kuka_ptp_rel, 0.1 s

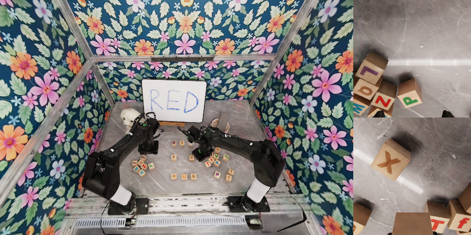R joints 45 101 74 -63 0 11, 223 -81 87, -1 -1 -100, 57 -82 0, 29. L joints -21 89 66 -66 0 -21, 249 206 104, -2 1 -100, -1 -100 -1, 50. Camera -100 61 875, 62 -1 -79, -2 -100 0

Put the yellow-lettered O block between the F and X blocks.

R: PTP_REL {A1 1.01, A2 2.59, A3 3.36, A4 -0.97, A5 -0.11, A6 4.36}
R: GRIP(0.0)
L: GRIP(50.3)
